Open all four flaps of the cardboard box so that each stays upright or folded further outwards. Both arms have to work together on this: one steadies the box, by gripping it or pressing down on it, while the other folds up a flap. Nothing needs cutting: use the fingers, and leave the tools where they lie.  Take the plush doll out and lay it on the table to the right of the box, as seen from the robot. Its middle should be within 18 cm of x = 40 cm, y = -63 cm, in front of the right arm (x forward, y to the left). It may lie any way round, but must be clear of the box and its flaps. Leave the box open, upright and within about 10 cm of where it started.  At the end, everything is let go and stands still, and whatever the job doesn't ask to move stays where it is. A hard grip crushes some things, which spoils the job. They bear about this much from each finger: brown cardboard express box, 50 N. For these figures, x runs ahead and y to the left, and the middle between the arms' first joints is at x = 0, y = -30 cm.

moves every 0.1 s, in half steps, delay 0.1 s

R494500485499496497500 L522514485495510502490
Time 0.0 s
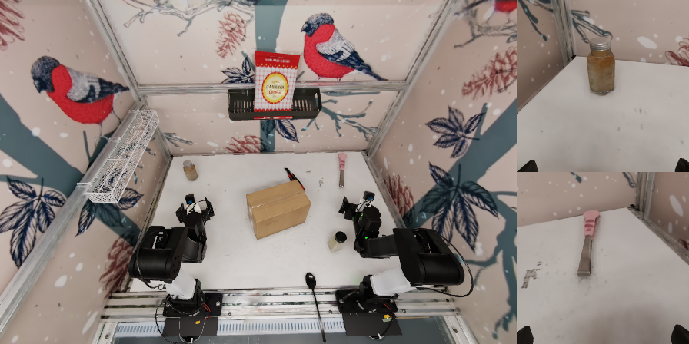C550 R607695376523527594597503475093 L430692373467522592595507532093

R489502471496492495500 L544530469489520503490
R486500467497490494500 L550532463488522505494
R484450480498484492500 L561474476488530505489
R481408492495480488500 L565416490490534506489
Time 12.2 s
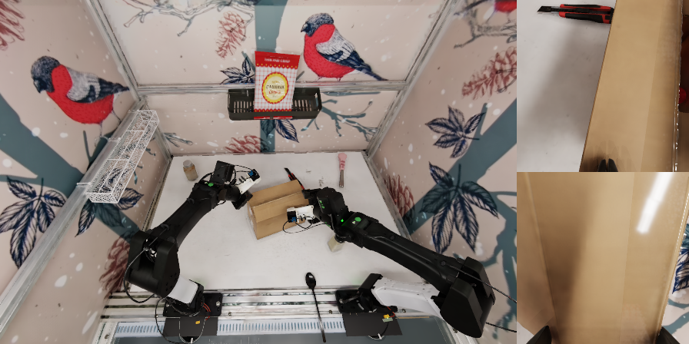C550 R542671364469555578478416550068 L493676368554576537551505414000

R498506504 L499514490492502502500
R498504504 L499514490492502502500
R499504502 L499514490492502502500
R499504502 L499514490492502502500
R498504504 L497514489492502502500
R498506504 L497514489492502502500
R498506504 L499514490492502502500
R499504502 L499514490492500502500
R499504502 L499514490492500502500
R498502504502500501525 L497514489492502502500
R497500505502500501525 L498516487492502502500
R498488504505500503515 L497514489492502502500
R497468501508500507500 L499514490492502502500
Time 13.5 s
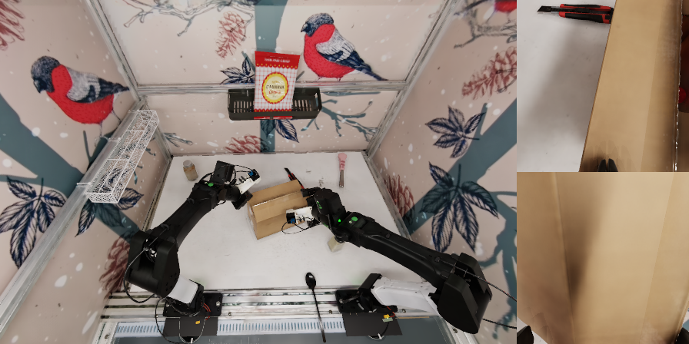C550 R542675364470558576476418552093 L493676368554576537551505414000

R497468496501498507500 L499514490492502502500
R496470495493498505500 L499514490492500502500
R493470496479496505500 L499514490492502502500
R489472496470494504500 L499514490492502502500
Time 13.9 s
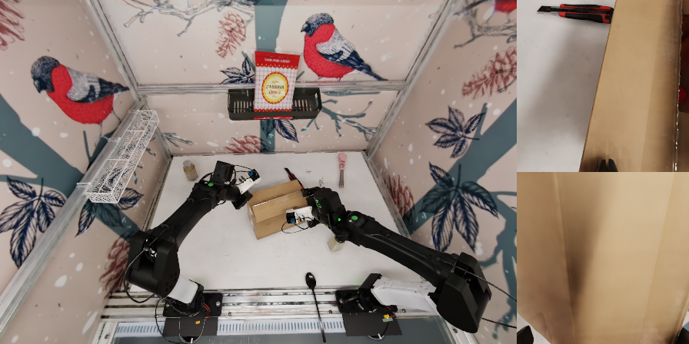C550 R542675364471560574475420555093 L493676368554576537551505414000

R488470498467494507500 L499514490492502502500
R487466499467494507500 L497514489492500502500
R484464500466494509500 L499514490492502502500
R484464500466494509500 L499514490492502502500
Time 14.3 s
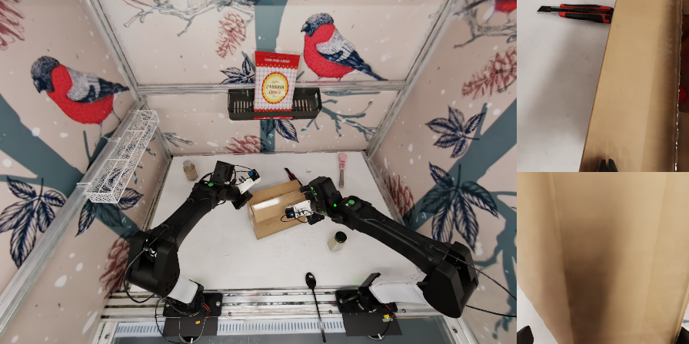C550 R542677364473576560472435570093 L493676368554576537551505414000

R484464500467494510500 L499514490492502502500
R485462499469494510500 L499514490492502502500
R489464496471494511500 L499514490492502502500
R488464493471494511500 L499514490492502502500
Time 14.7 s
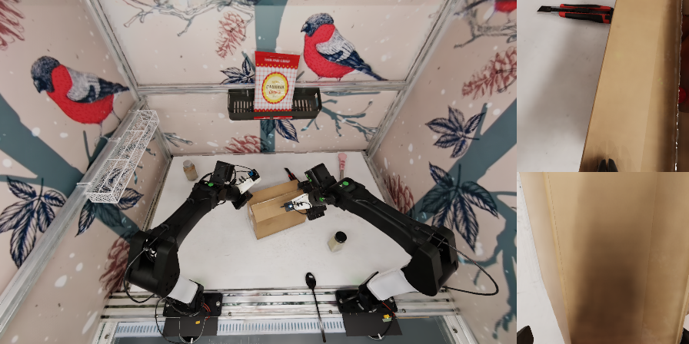C550 R541678364474588540469453583093 L493676368554576537551505414000

R491464488472492510500 L499514490492502502500
R493464485470492509500 L499514490492502502500
R496464477468492508500 L499514490492502502500
R499462472467492507500 L499514490492502502500
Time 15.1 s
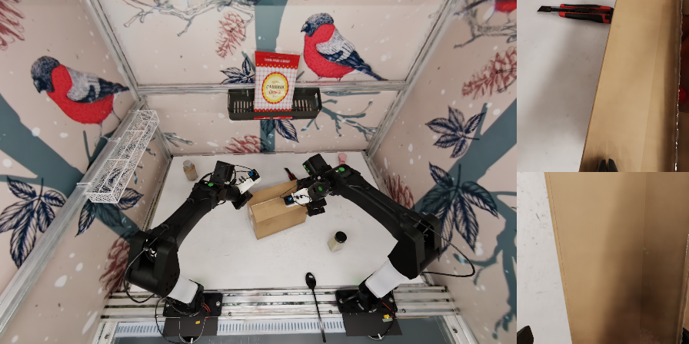C550 R541678364474594523469470590093 L493676368554576537551505414000

R499454461477492508500 L499514490492502502500
R499444452488494509500 L499514490492502502500
R505440437495494509500 L499514490492500502500
R512432432500496509500 L495514493494500503500
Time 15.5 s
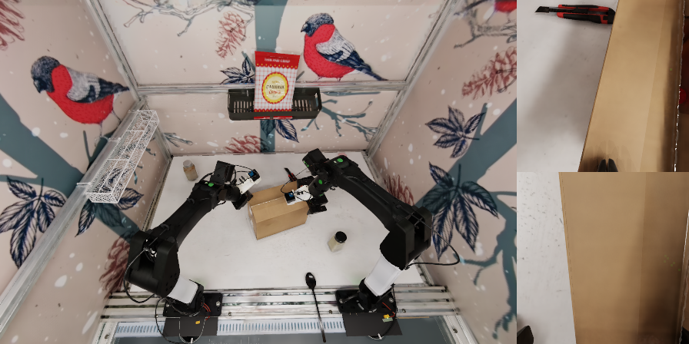C550 R542678361475596510468482593093 L493676367555576536551505414000

R518432425506496510500 L493514496494498503500
R524442419506496510500 L490514497495498504500
R526462419502498508500 L489514499495498504500
R527480421499498506500 L487514502497496505500
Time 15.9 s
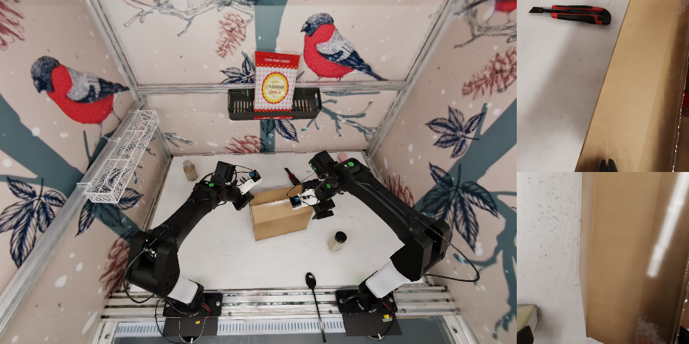C550 R545672353473595511467480592093 L494676366556575534549503413000

R528500424 L486514504497496505500
R524512427 L485514506499496506500
R507484449498508508500 L485514507499494506500
R486446481503520515500 L485514507499494506500
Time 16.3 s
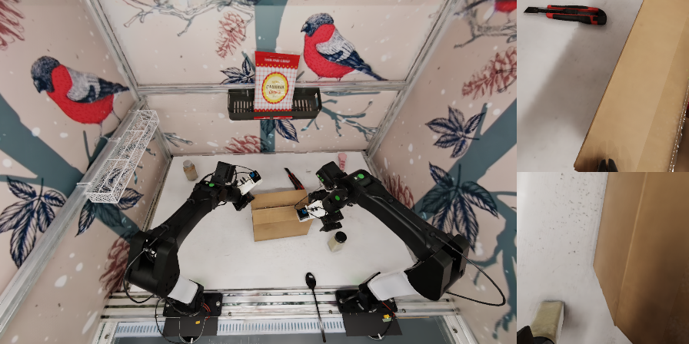C550 R550675342475597507467485593093 L495676365557575533549502413000

R468412512511530522500 L477482496499494506500
R461394526513534526500 L470452484499496506500
R459394530511536526500 L468414483499496506500
R458400532507538524500 L474376490
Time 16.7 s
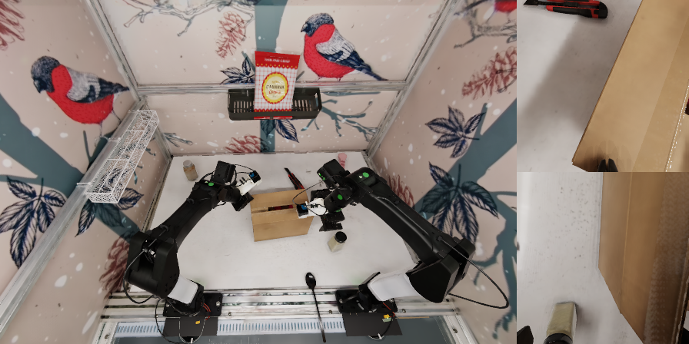C550 R548668342472596510480484597093 L492676363553579530550499413000

R467426518506528519500 L488372514516500495500
R476446510507516517500 L501386532529502489500
R487462502507508513500 L506426531527502488500
R486462504509504512500 L510436533527502488500
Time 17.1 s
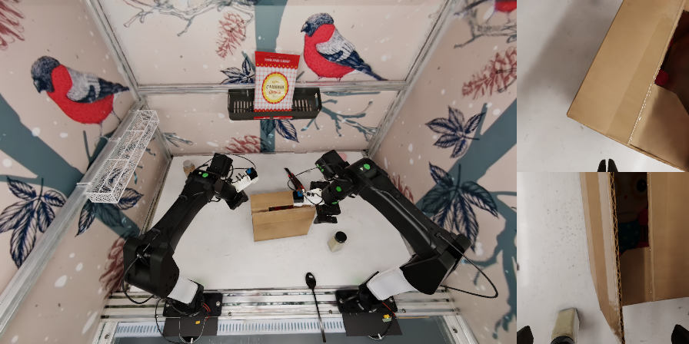C550 R545662345471595512494485599093 L489669358548584523551494414000

R485462506511502513500 L512432541533502486500
R485460507515500515500 L513430543535502485500
R487464507513498514500 L513430543535502485500
R488470505512498511500 L515434540533504486500
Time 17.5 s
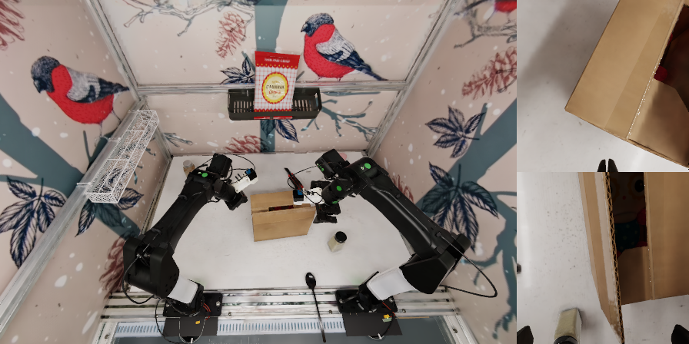C550 R545660345470594513496485599093 L488668358548584523552494415000

R492476502509498509500 L515444531527504488500
R495484502506498506500 L514464521519504490500
R497494501 L510484515510502494500
L507494508
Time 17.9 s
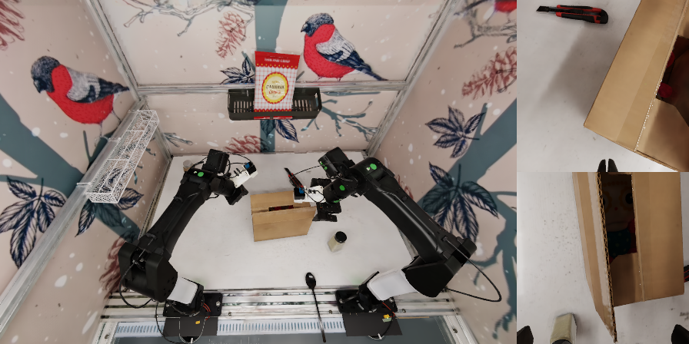C550 R544657345466592517496481598093 L489661362552579532551502414000

L504500505
hold
L500504500
L501506498
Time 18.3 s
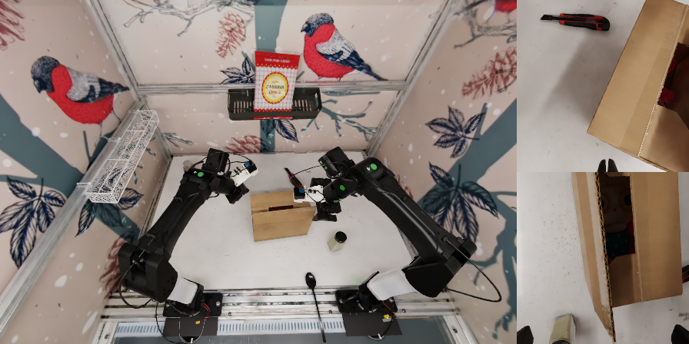C550 R544657346465592517496481598093 L490660363553577534550503414000

L501506498
L501506498
L498506499
L498506499
L498504499
L501504498
R492508498498500499500 L525518505497510501500
R483514493496498495500 L551532512497520501500
R475520491494496494500 L567546519497528501500
R473528492490498492500 L580546521501534498500
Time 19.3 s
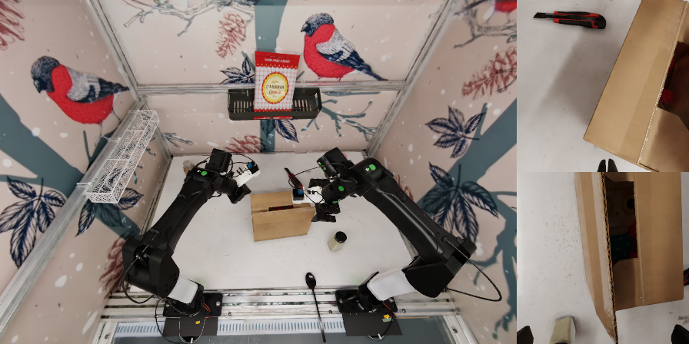C550 R542657344465592516493481598093 L493664364554579530547501412000

R475530495490500492500 L569538520505532498500
R475528495490502492500 L558530518509528496500
R475526495491502491500 L538522514509520496500
R476526494491502491500 L524520511508512498500
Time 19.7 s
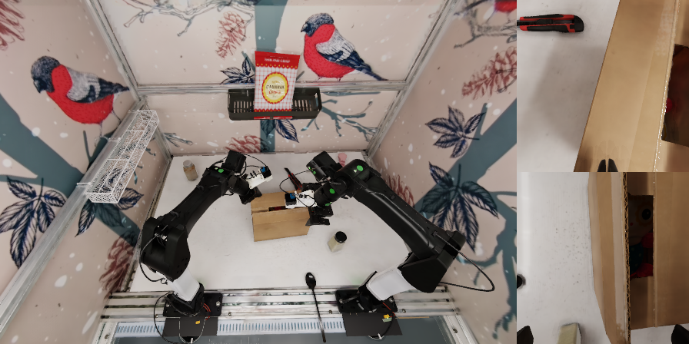C550 R537660342466594510489485598093 L502672366557579520534500406000

R477526496491502491500 L513522505506508497500
R478526495493502492500 L509532500503506499500
R478526495494502490500 L506542497
R476526494492502489500 L506542497
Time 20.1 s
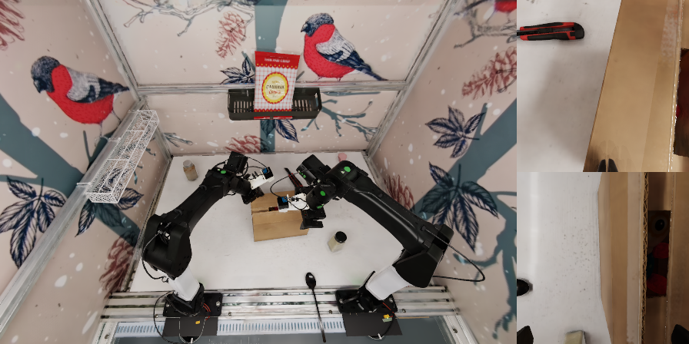C550 R532664340469595506486490599093 L504674367559578522532502405000

R487522486496504491500 L506536494
R500518479497504494500 L504530493
R511514467498506495500 L503526490
R518512462498506495500 L500526488496504503500
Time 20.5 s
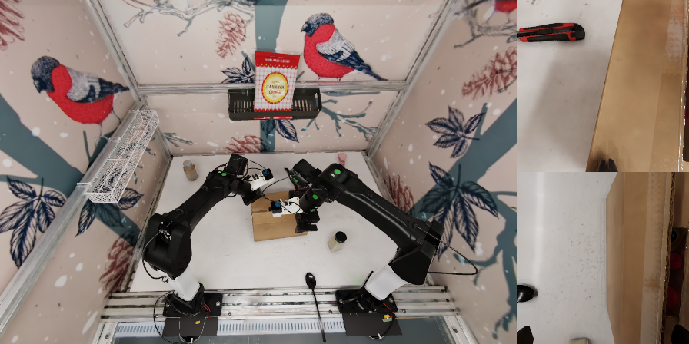C550 R528666337470596503485493599093 L505676368560577523531504405000

R518508459500506496500 L501526487494504503500
R517508461502506496500 L499526486494504503500
R516518463500506496500 L499526486493502505500
R515524465500508496500 L498526487493502505500
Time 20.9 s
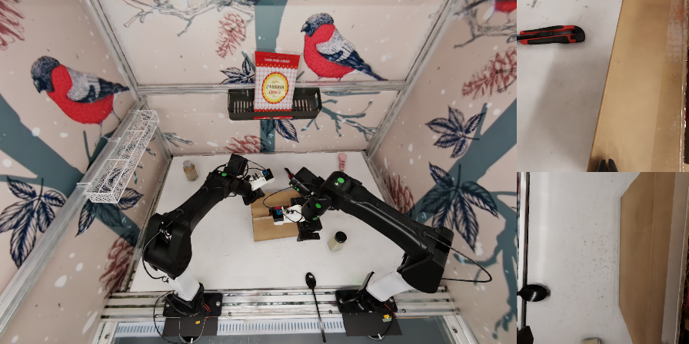C550 R529667330470596502484493598093 L505676368561576523531504405000

R515530469500508496500 L496526486493502505500
R513532473500508496500 L496526486493500505500
R523506495503518499500 L494526485492500507500
R532478517504530502500 L494524485490500506500
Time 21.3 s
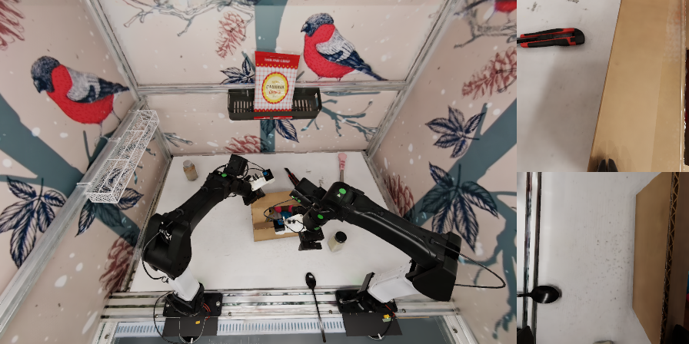C550 R530670325471596502485493599093 L505676368562575524530505405000

R535454535504538505500 L477504476490500506500
R538442543503542506500 L458480468490500506500
R537438545503544506500 L442458464490500506500
R539442542502544505500 L433434461491498504500
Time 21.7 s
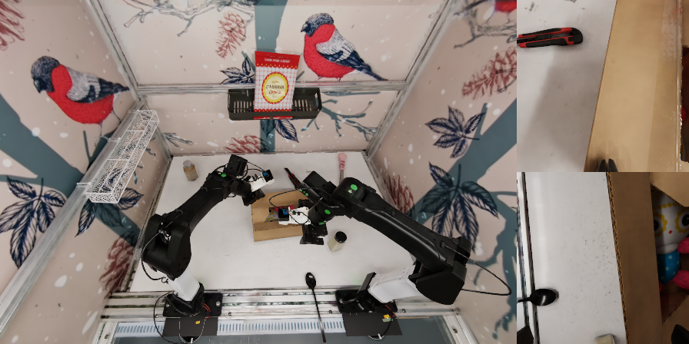C550 R533663330467594509500491600093 L504676367561576522528504404000

R531464526500532500500 L444424476
R525484513497520496500 L465416490
R519502503497512494500 L480420496507502495500
R515508501497510494500 L485430499507502495500
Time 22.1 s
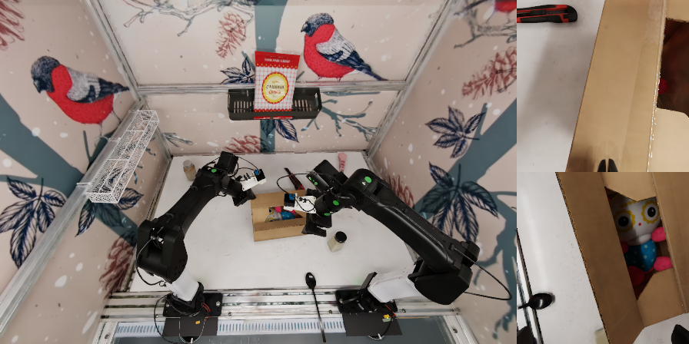C550 R536656334465592514513490599093 L496672363558580517530499405000

R513506505498508495500 L486434501508500493500
R511506506498508495500 L486436504510500494500
R509506505500506496500 L486440504510500494500
R507504504 L488438505510500494500
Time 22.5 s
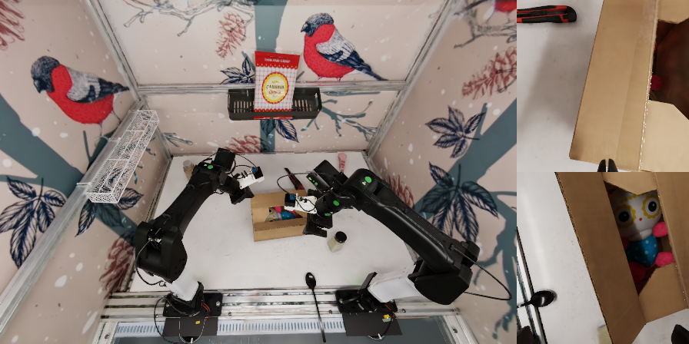C550 R537657334466593514515490598093 L494668363557580516529498404000

R504502505 L490442506511500492500
R502502501 L494448506511500492500
R500502500 L497454505508500493500
L499454506508500493500
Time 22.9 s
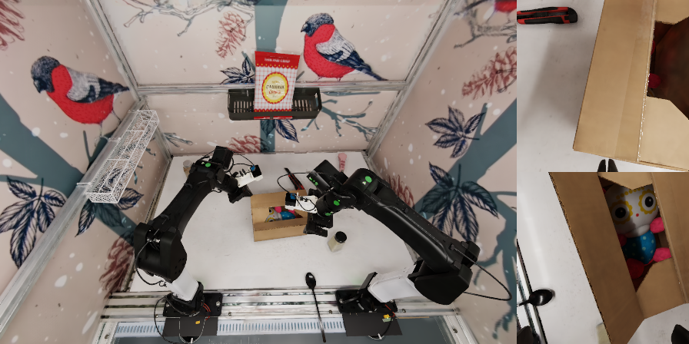C550 R537657334468593515517490598093 L493666362557580516529499404000

L498454508511498492500
L498458508511498492500
L499466506508498493500
L500468504507500495500
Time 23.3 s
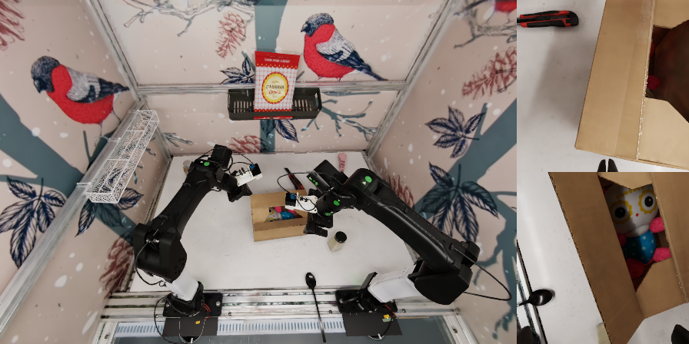C550 R537657334468593515517490598093 L492664363558579517529499404000

L501476503506500497500
L500488500
hold
L498506499
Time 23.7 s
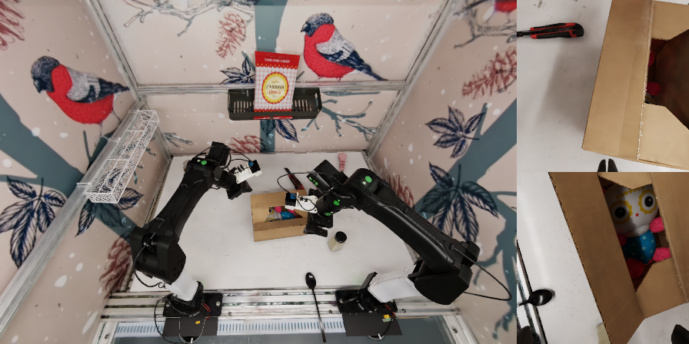C550 R537657334468593515517490598093 L493660364560577520529502404000

L498506499
L498506499
L498506499
L498506499
L498506499
L498506499
L500506500
L500506500
R492498519500514504495 L491498491512504502516
R485496535501530507495 L483490481528506504516
R479494546501544510492 L474482465541510504528
R480488553504552514492 L471470461554510505517
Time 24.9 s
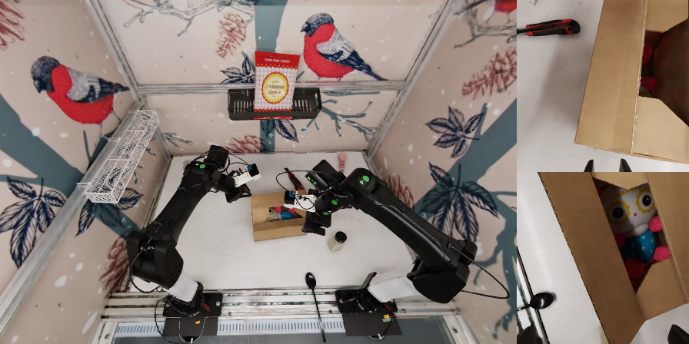C550 R537658336468594516523491597087 L491661360560577521527505404020

R480482553507556515492 L471472461559510505525
R481480551509558516492 L471480461559510505516
R479482550509558516492 L474486468558510507524
R479486550509558516492 L479488472558510507517
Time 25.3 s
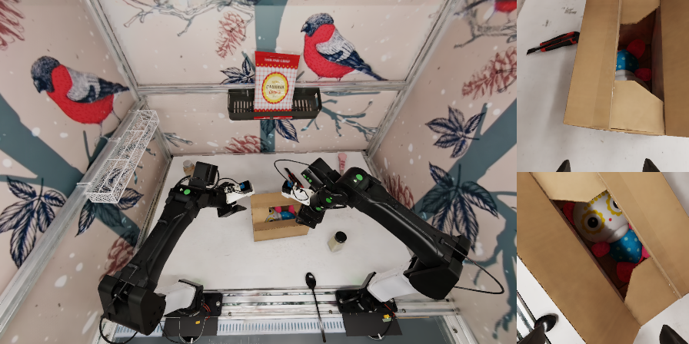C550 R535658342470592524547493588075 L486658348562570535521529406052

R464500553509558516492 L487494477560510508510
R452510558511558517492 L495498477560510508500
R444528556509558516492 L501504478560508508500
R443538553509560516492 L508506477561508506500
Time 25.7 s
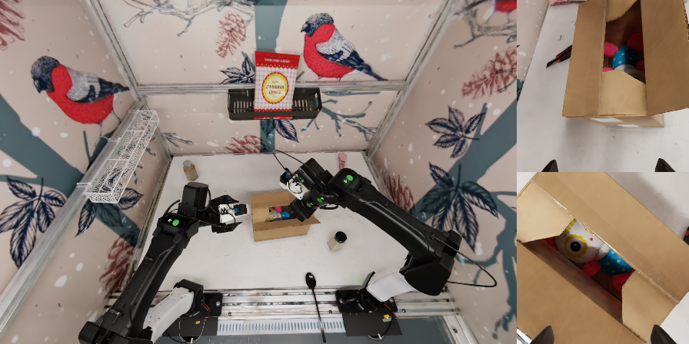C550 R531661348473590533569494573063 L483660339563561548514551415065

R449542547512554516492 L512508479561508506500
R454540543512550516492 L512508482560506503500
R463538539513536514492 L524502497551502503500
R467538535512524511492 L535498510543498501500
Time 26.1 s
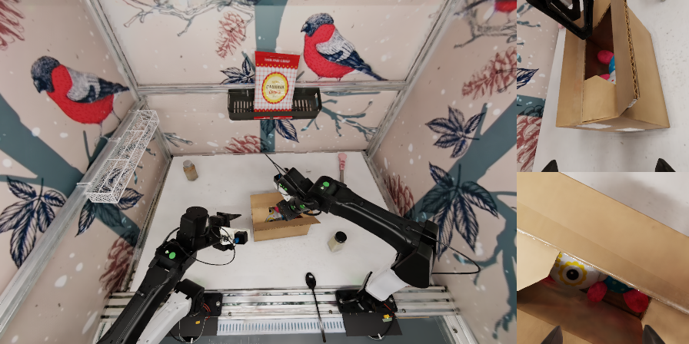C550 R524671352479590539583496555052 L485666330567549556506571430065

R471538532513514509492 L554490530530494500495
R472536530511510508492 L562486541523488496495
R477520526511506508492 L547476544517484493494
R479514525511504508492 L540484543514482492492
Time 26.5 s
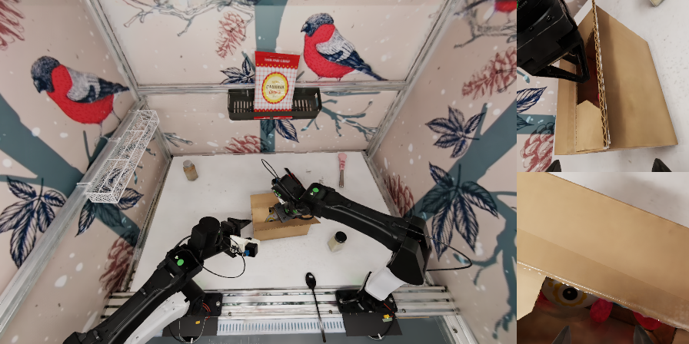C550 R522679354480589541587497549040 L494669329569546556499578438060

R485510524511504506492 L534486534512482491492
R488512521511504506492 L537490527510486490500
R491514520509504505492 L534490525510488490500
R492510519508504502492 L527488526508486489500
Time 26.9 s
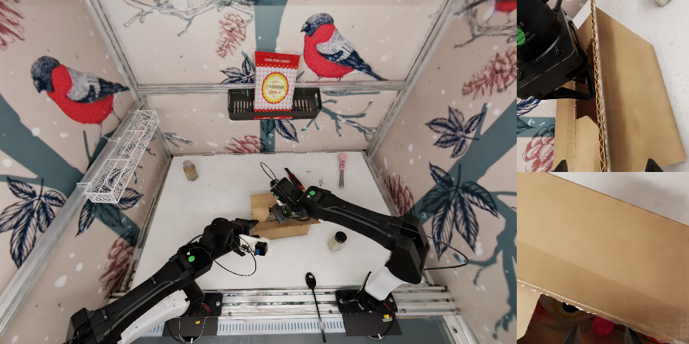C550 R521683355479588542587498549028 L500671331567545559500579439052

R493502517510504503492 L518486521508488489495
R497498514510504503492 L512488516508490489495
R503496511508504502492 L506490510508490489492
R504494509508504502493 L506492506508492490492
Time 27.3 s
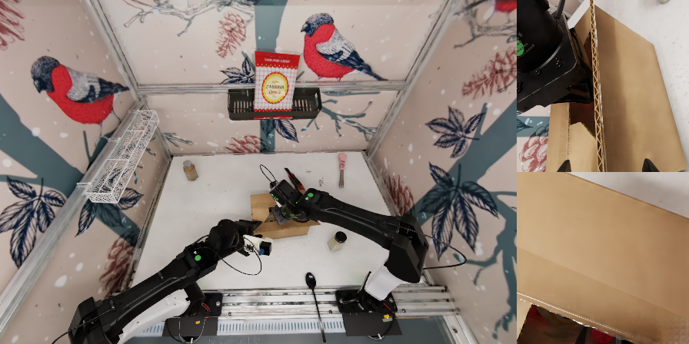C550 R520686356478588543587498549016 L502674331566546560500579439046

R508494507506502501494 L506488506508492490492
R509492505506502501495 L506482510508492489492
R510490503506502501495 L505482512508492489492
R508488502 L505480512508492490492
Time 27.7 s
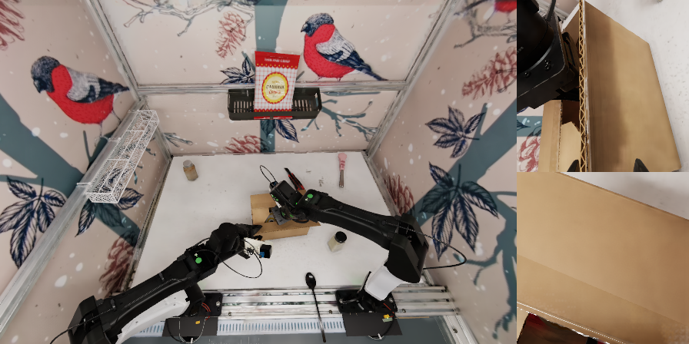C550 R520687356478587543587498549003 L502676330566546560500580439034

R508486502506502501500 L507478513508492490492
R507484504506502501500 L507476513508492490492
R507484504506502501500 L507476513506492489492
R507484504 L507476513506492489492
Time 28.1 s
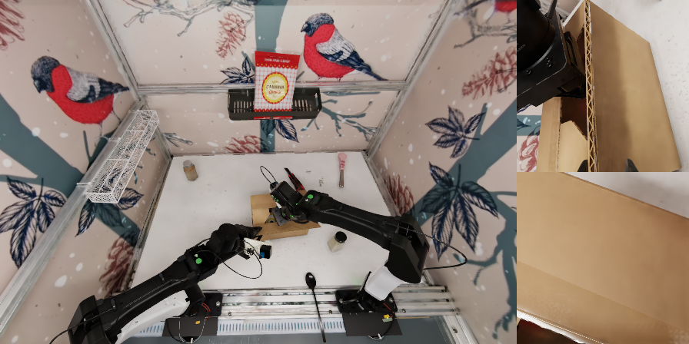C550 R520687356478587543587498549000 L502676330565545561501580440022

R504486505 L506480510505494491492
R503490504 L504484509504496493493
R501496503 L503492506502498496494
L503496504501500498495
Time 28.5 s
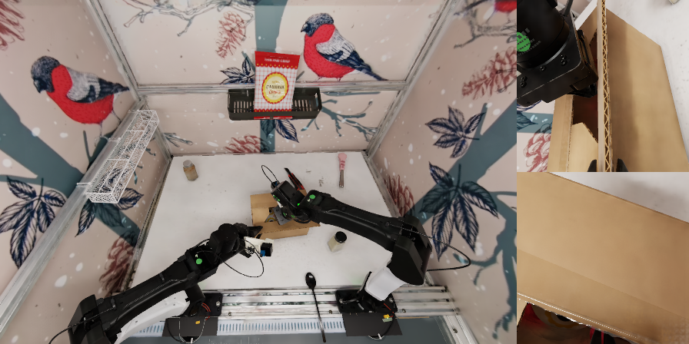C550 R521685356478586545588497548000 L502673332565541563505581442010

hold
hold
hold
hold
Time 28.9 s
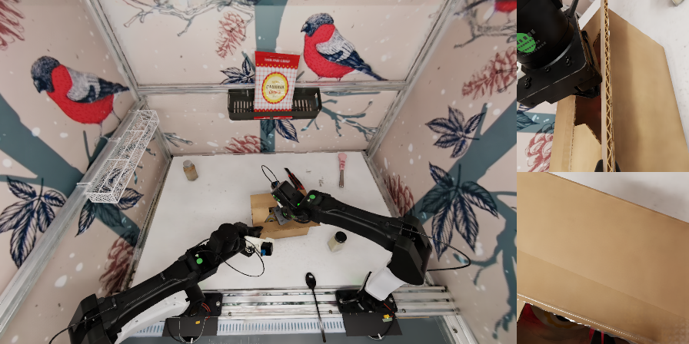C550 R521685356478586545588497548000 L503673332565541564506581442004

hold
R498486508504500502500
R499476515505500503500
R499466515505500503500
R500454516506500506500
R499440522506500506500
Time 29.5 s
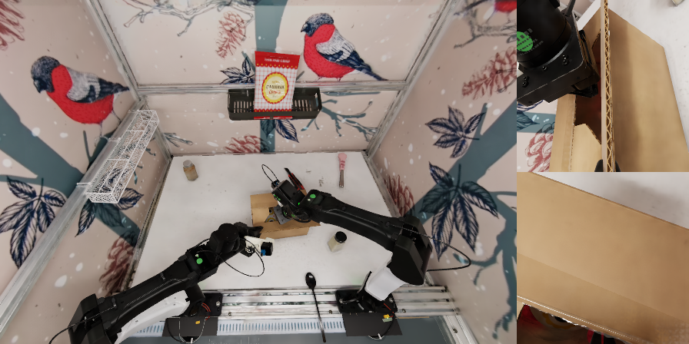C550 R521684357478586546588497548000 L503673332565541564506581442004

R499432527507500504500
R494432545507500504500
R490436560507500504500
R488456576505500503500
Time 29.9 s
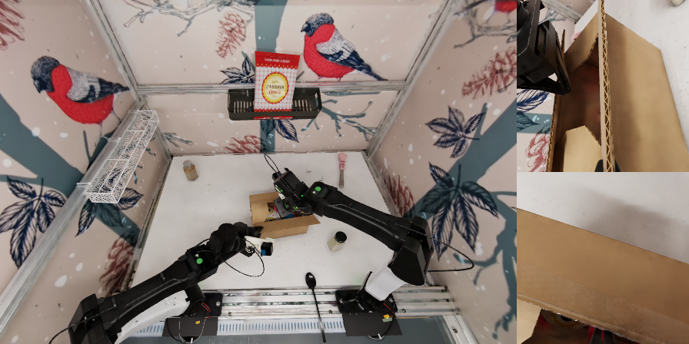C550 R521673361475583550588498548000 L503673332566540564506581442004

R483482577
R483514568492496493500
R484528562486494492500
R485544556481494492500
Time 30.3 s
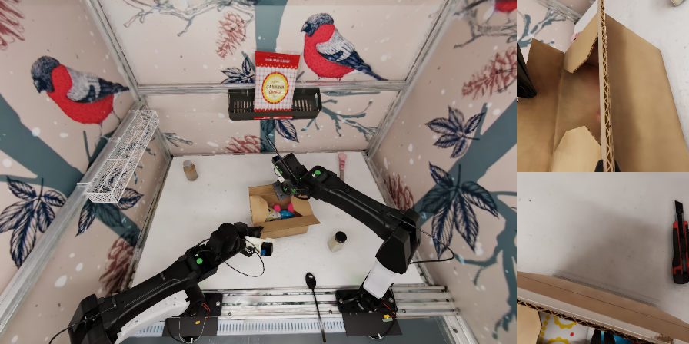C550 R520667374476581553589496546000 L503673332566540564506581442004

R486552554477494492500
R487522516472500505531
R488488475466506520531
R479460450462510532540
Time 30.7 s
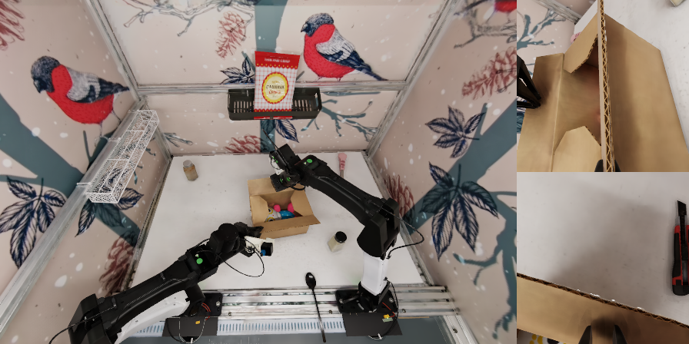C550 R519671382478586546589499545022 L503673332566540564506581442004

R469446449460516540523
R461456447461518542525
R457478445456520542514
R464504432456518540521
